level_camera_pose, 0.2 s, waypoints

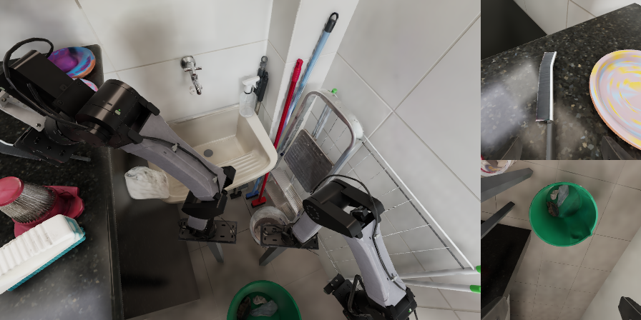R 317 789 -39, -12 99 -7, 56 1 -83, 92. L -372 353 260, -83 51 21, 23 -4 97, 66. Camera 1055, 2 86 51, 100 -2 0
R579697240488599493556501417092 L407588315417551521523496597066

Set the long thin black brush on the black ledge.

L407588315417551522523495597067
